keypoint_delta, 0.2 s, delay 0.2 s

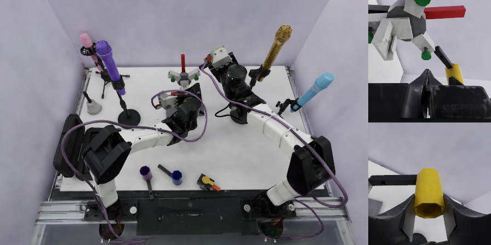R 147 615 628, -13 5 99, 86 -49 14, 41. L 37 685 577, -3 9 100, 0 -100 9, 0. Camera 948, -1 86 51, 100 1 0

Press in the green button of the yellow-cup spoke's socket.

R501508497536485505465525493 L500500500500500500500500500
